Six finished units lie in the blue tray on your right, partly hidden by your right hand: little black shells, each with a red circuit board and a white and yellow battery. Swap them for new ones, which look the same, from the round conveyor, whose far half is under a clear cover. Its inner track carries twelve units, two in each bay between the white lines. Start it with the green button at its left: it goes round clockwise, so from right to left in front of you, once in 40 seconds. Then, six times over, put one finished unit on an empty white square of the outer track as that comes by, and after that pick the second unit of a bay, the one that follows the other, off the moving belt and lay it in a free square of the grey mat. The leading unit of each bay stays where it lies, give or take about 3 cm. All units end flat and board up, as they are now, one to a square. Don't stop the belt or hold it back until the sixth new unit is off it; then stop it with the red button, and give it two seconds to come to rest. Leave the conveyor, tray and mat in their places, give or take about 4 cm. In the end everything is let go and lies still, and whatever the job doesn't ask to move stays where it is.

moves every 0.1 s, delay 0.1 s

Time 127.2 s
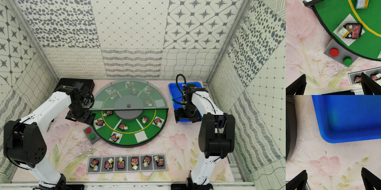C550 R565695366499600497600501500090 L424687359500600499596499473091

hold
hold
hold
hold
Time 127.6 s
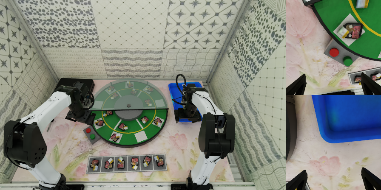C550 R565695366499600497600501500090 L424687358500600499596499473091

hold
hold
hold
hold
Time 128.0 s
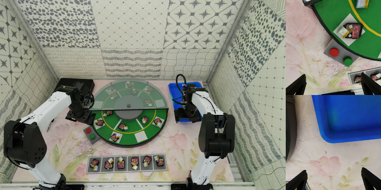C550 R565695366499600497600501500090 L424687358500600499596499473091

hold
hold
hold
hold
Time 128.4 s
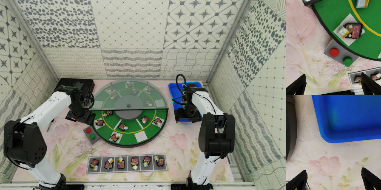C550 R565695366499600497600501500090 L424687358500600499596499473091

done
